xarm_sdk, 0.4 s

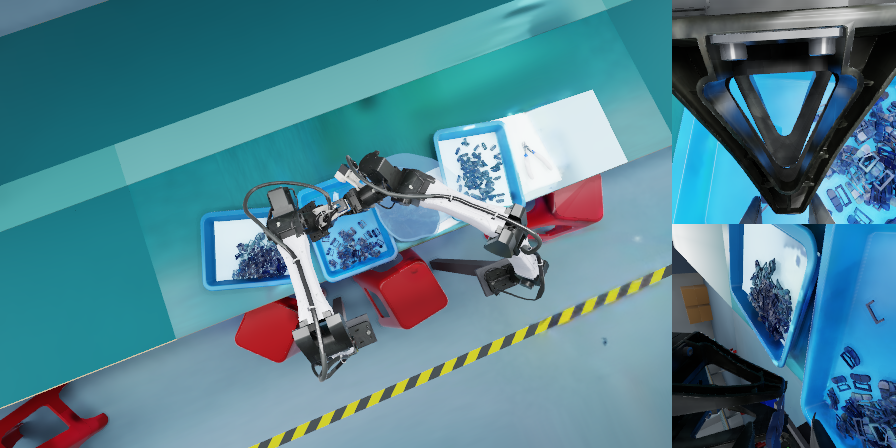R 386 173 159, -8 84 -53, 3 -53 -85, 30. L 384 202 155, 5 -64 -77, -100 -8 1, 24. Camera 278 230 971, 10 -4 -99, -36 -93 0
right.set_servo_cartesian([385.7, 172.9, 159.4, -122.2, 0.9, 4.8])
right.set_gripper_position(274)
left.set_servo_cartesian([384.4, 201.8, 154.7, 179.4, -39.9, -84.9])
left.set_gripper_position(225)

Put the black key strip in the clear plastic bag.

right.set_servo_cartesian([385.9, 173.1, 160.8, -122.2, 0.9, 4.8])
right.set_gripper_position(0)
left.set_servo_cartesian([384.4, 202.5, 154.7, 179.4, -39.7, -84.8])
left.set_gripper_position(88)
